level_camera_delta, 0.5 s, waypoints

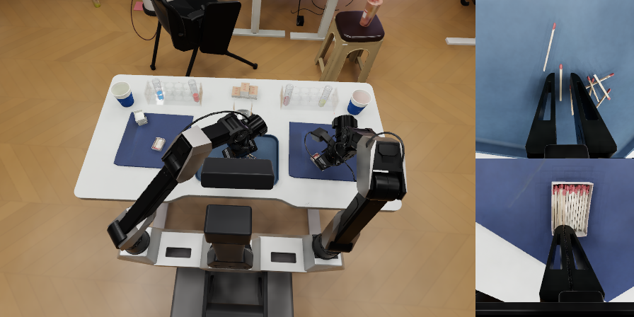R 313 876 447, -13 97 20, 82 -1 57, 1. L 13 892 484, 2 97 25, 93 -11 35, 14. Camera 909, 0 88 47, 100 -1 0

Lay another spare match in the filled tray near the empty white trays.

R500500500499501500507 L500502499500501500486
